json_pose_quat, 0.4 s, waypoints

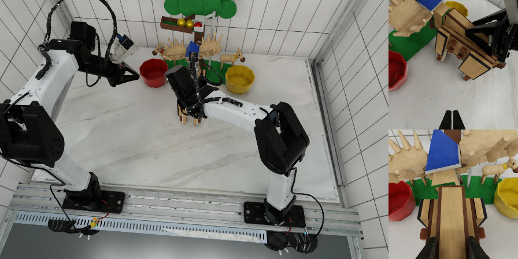R 418 1 189, 88 -1 -48, -2 -100 -2, 31. L 369 188 243, 31 -71 -64, -81 -54 21, 3. Camera -147 -41 847, 48 3 -88, 7 -100 1
{"right": {"position": [0.418, 0.001, 0.189], "rotation": [0.001, -0.861, 0.015, -0.508], "gripper": 0.031}, "left": {"position": [0.369, 0.188, 0.243], "rotation": [0.280, 0.818, -0.388, 0.319], "gripper": 0.003}}

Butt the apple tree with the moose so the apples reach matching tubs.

{"right": {"position": [0.410, -0.003, 0.188], "rotation": [-0.010, -0.865, 0.008, -0.501], "gripper": 0.000}, "left": {"position": [0.452, 0.177, 0.200], "rotation": [0.318, 0.856, -0.098, 0.394], "gripper": 0.000}}
